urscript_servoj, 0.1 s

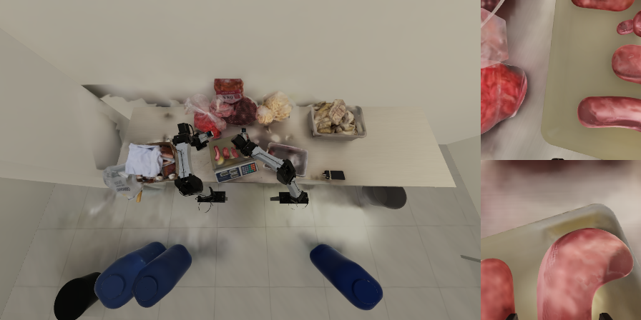R joints 52 127 112 -42 25 44, 399 79 144, 63 12 -76, 4 -99 -12, 52. L joints 15 93 91 -70 31 78, 358 316 235, 37 -43 -82, -89 -41 -19, 0. Camera -30 58 1085, 29 3 -96, 1 -100 -3
servoj([0.9023, 2.2224, 1.9468, -0.7332, 0.4413, 0.7738]) # right
rq_move(114) # right
servoj([0.2555, 1.6283, 1.5857, -1.2272, 0.5333, 1.3696]) # left
rq_move(255) # left

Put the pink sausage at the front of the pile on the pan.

servoj([0.8927, 2.2250, 1.9155, -0.7170, 0.4171, 0.7617]) # right
rq_move(113) # right
